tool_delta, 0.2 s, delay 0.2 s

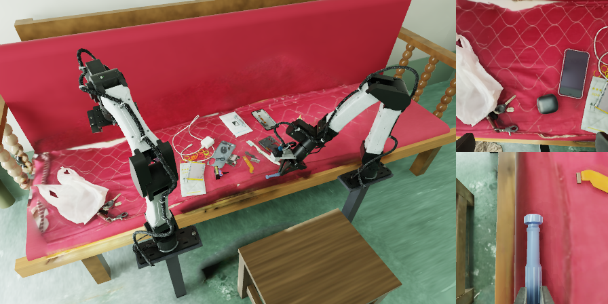R 214 908 831, -57 79 -20, -33 0 95, 10. L -345 604 751, -21 87 45, 92 2 39, 94. Camera 925, 0 69 72, 100 0 0

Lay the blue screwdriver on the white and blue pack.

R514500481499498501494 L500500500
